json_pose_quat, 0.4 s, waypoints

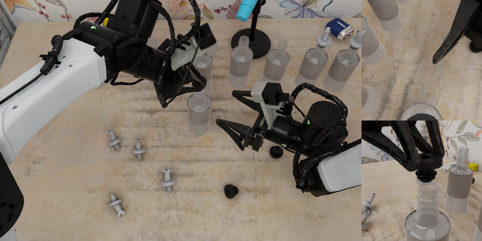R 373 -66 131, 46 89 0, 89 -46 1, 74. L 405 3 184, 22 -70 -69, -96 -27 -3, 27. Camera -8 0 705, 52 5 -85, 3 -100 -4
{"right": {"position": [0.373, -0.066, 0.131], "rotation": [0.364, -0.604, -0.370, -0.604], "gripper": 0.074}, "left": {"position": [0.405, 0.003, 0.184], "rotation": [0.230, 0.729, -0.557, 0.323], "gripper": 0.027}}

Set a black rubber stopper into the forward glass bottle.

{"right": {"position": [0.373, -0.066, 0.132], "rotation": [0.364, -0.605, -0.368, -0.605], "gripper": 0.075}, "left": {"position": [0.407, 0.003, 0.185], "rotation": [0.229, 0.725, -0.560, 0.330], "gripper": 0.008}}
